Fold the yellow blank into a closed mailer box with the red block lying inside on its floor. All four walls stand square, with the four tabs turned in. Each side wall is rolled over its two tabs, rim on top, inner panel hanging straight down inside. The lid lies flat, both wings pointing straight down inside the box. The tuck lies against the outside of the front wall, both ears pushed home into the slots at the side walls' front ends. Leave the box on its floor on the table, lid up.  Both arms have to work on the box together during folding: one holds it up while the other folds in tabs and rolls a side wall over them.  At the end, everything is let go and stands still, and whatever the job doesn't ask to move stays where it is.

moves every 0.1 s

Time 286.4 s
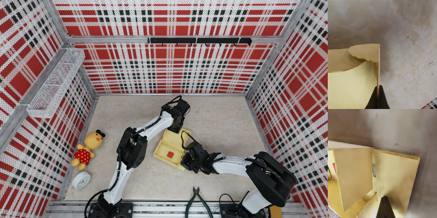C551 R525726330452584525576554464000 L519707379517593532543464583002

R502502498 L497503493497500502499
R502502498 L498502496
R502502498
R502502498
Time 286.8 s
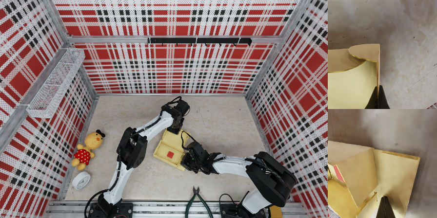C551 R525726330452584525576554464000 L519708377516594529543467584002

R502502498
R502502498
R502502498
R502502498
R502502498 L501499502
R502502498 L501499502
R502502499 L501498502
R502502498 L502498501
R502502498 L502498501
R502502498 L502499501
R502502498 L502499501
R502502498 L502499501
R502502498 L502499501
R502502498 L501499501
R502502498 L502500503
R502502498 L502501504
R502502498 L502502505
R502502498 L503501506
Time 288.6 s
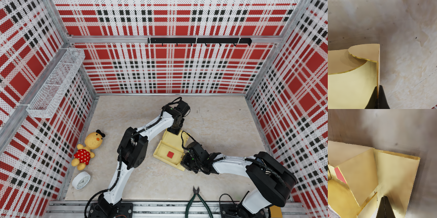C551 R525726330452584525576554464000 L519710377515595529543468584002

R502502498 L503500507
R502502498 L503498507
R502502498 L503496507
R502502498 L503493507502500498499
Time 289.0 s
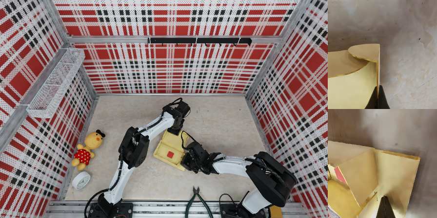C551 R525726330452584525576554464000 L519712377514595528544469584002

R500499499 L503492507503500498499
R499496499500500500500 L503492507503500498499
R500493498 L503492507503500498499
R501490498 L503492507503500498499
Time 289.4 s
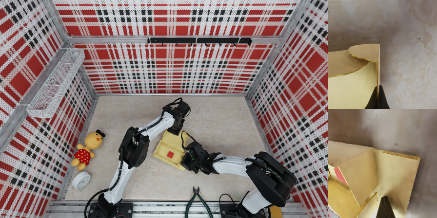C551 R525726330452584525576554464000 L519711377515595527544469584002

R502487498 L503493507503500498499
R501484498 L501495506
R503485499497499495500 L499496506
R505485502494499490500 L499497505
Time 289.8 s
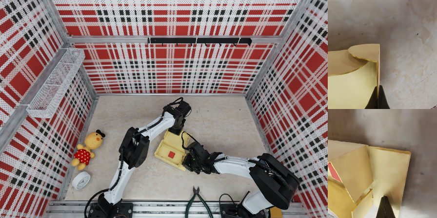C551 R528726328458588522579547461000 L521711377516595528544468584002

R506486505493498487500 L499498504
R505487507494498488500 L498498503
R503487507496497490500 L497499502
R502488507496497491500 L497499501
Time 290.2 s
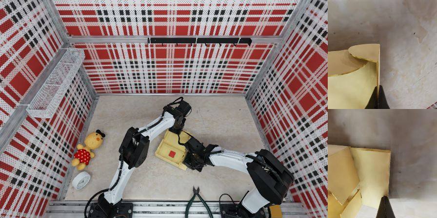C551 R533726328475596512586527457000 L522710378517594529544466583002

R500487508497497492500 L496499501
R497485511498498493500 L496499501
R493484513500498497500 L497499500
R490484513502498501500 L497500500
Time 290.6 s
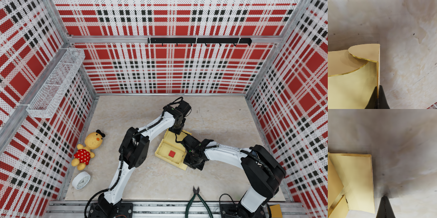C551 R537726327489599504589511457000 L521710378517594529544466583002

R487485512504498505500 L498499500
R484485513505499507500 L498500500
R481485515506499508500 L498500499
R480485516506499509500
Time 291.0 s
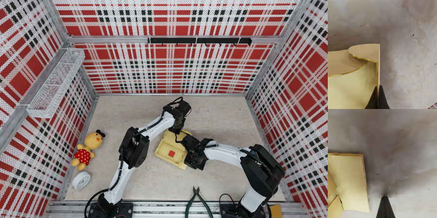C551 R538725327491600503590509457000 L521710379517594530544466583002

R481486514506499509500
R485490510505499507500
R490492506503499505500
R493493504502499504500
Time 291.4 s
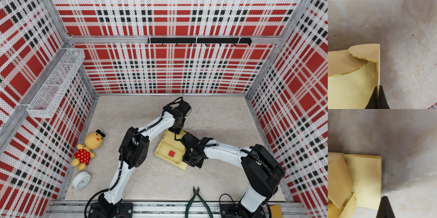C551 R535724330487599506590515458000 L521710379517594530544466583002

R495494502502500503500
R497496501
hold
hold
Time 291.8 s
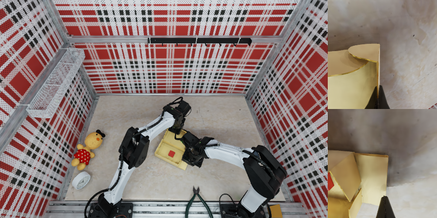C551 R533722331484598508589518458000 L521710379516594530544466583002

R501502498
R501502498
R501502499
R502502499 L500498500
R502501499
R502501499
R501501499
R501501499
R501501499
R502501499
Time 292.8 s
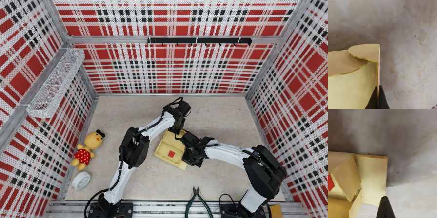C551 R533722331484598508589517458000 L520711378516594529544467583002

R502501499 L501498500
R501501499 L501498500
L501498501
L501498501
R502503499 L501498501
R503505499 L501498501
R502505499 L501498501
R500505500 L501498501
R499504501 L501498501
